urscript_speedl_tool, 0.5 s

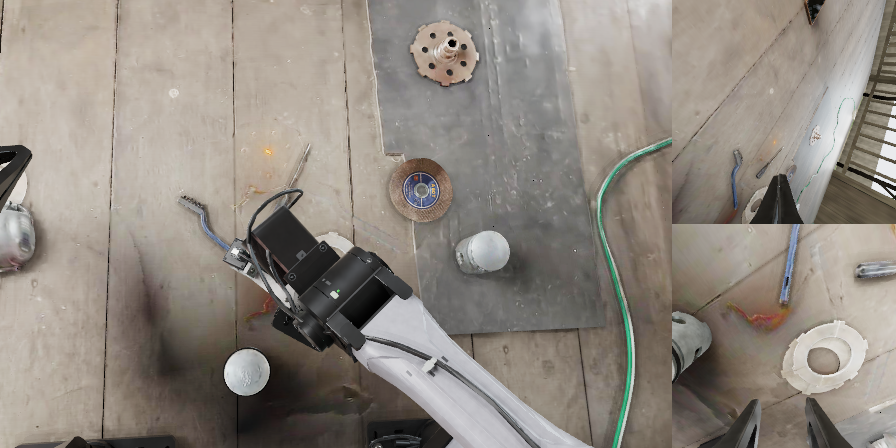R 64 674 31, -4 100 5, 47 -3 88, 36. L -262 583 177, 44 59 68, 32 -81 49, 0. Camera 767, 14 97 19, 99 -15 0

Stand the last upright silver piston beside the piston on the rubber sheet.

speedl(in_tool([0.026, -0.119, 0.000, 0.01, 0.11, -0.14]), a=5) # right
rq_move(153) # right
speedl(in_tool([0.000, 0.000, 0.000, 0.00, 0.00, 0.00]), a=5) # left
rq_move(255) # left
